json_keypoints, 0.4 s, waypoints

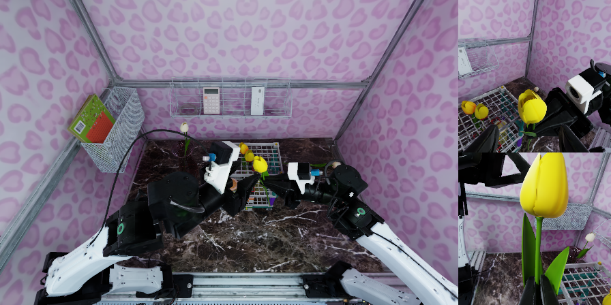R 199 -33 420, 23 97 3, 97 -23 13, 4. L 168 27 514, 68 -72 -15, -71 -69 12, 55. Camera -81 59 886, 63 1 -77, 0 -100 -1
{"right": {"points": [171.7, -149.7, 416.0, 187.2, -30.1, 418.5, 210.5, -35.6, 421.6]}, "left": {"points": [86.8, 113.1, 531.9, 141.4, 0.6, 518.8, 194.6, 52.4, 509.8]}}

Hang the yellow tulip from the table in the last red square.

{"right": {"points": [174.9, -148.1, 421.7, 193.0, -29.2, 428.0, 212.2, -34.0, 430.9]}, "left": {"points": [87.3, 111.2, 531.7, 141.7, -1.6, 519.1, 195.4, 50.7, 510.0]}}
